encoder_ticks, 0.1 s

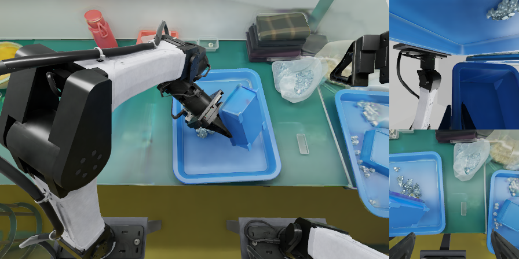R joints -14 78 98 -85 -5 -12, 272 -279 307, 45 0 -89, -1 -100 0, 92. L joints -29 119 88 -67 62 -82, 247 -81 127, -49 -73 -47, 84 -54 -2, 11. Camera 59 3 557, 41 0 -91, 1 -100 0
1893,2932,3164,1083,1987,1915,92,1714,3407,3051,1285,2755,1114,11

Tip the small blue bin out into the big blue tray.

1893,2932,3164,1083,1987,1915,92,1701,3396,2999,1318,2778,1094,0
